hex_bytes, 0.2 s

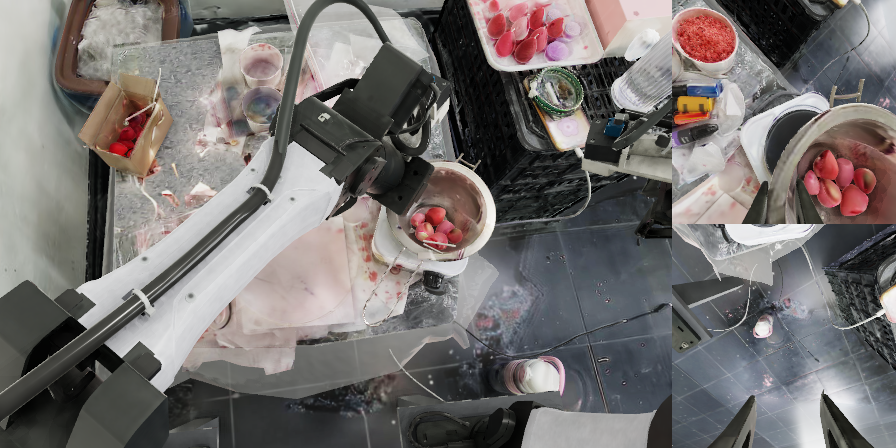R 354 450 156, 0 100 -1, 39 1 92, 44. L 117 550 225, 50 84 20, 73 -29 -63, 17. Camera 682, 5 96 29, 100 -5 0

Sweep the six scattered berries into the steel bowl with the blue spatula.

7F97EE7FB8077FE8097F17FA8027FB8088117F1FE5
